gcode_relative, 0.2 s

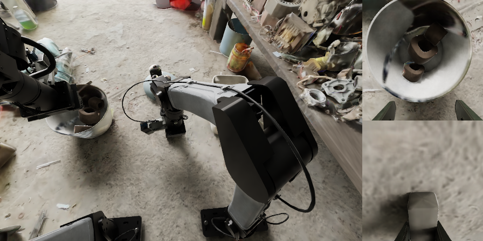R 307 -23 27, 1 1 -100, 99 13 1, 27. L 320 278 197, 36 10 -93, 27 -96 0, 70. Camera 60 -10 557, 48 -8 -87, -8 -100 4

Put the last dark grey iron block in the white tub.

T1 G91 G1 X0.8 Y-0.6 Z18.4 A-1.0 B0.7 C-0.5 S0.0
T2 G91 G1 X0.0 Y0.0 Z0.0 A0.0 B0.0 C0.0 S70.3
